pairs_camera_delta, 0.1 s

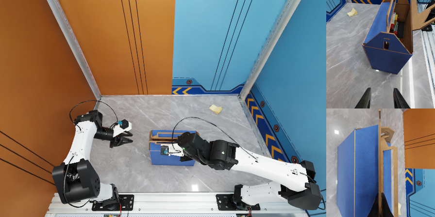R 61 156 681, -43 -4 90, 2 -100 -3, 2. L -163 147 750, 81 27 51, 15 76 -64, 33. Camera 875, -1 -65 -76

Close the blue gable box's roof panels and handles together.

R: position x=-7 y=+0 z=+12 rotation rx=-4.8 ry=-1.6 rz=-1.9 grip=-2 | L: position x=+0 y=+0 z=+0 rotation rx=-0.1 ry=-0.1 rz=+0.0 grip=+1
